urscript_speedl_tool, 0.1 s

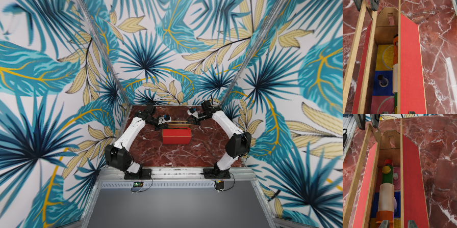R 139 635 433, -87 50 -4, 1 10 99, 18. L -22 629 384, 79 62 5, 1 7 -100, 18. Camera 890, 1 78 63, 100 -2 0

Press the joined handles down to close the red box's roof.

speedl(in_tool([0.002, 0.003, -0.041, -0.04, 0.03, -0.02]), a=5) # right
rq_move(204) # right
speedl(in_tool([-0.004, 0.002, -0.035, 0.00, 0.00, 0.00]), a=5) # left
rq_move(205) # left
